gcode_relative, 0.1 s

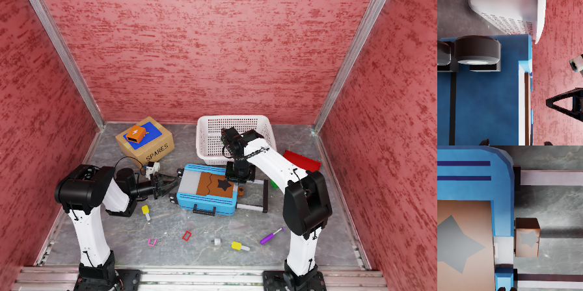R 309 -125 135, 3 2 -100, -14 -99 -2, 0. L 341 125 82, 36 -92 -12, -2 -14 99, 33. Camera -135 -45 882, 64 -1 -77, 1 -100 1

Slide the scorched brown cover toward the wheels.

T1 G91 G1 X-0.5 Y-0.1 Z0.1
T2 G91 G1 X0.0 Y0.0 Z0.0 A0.0 B0.0 C0.0 S31.7
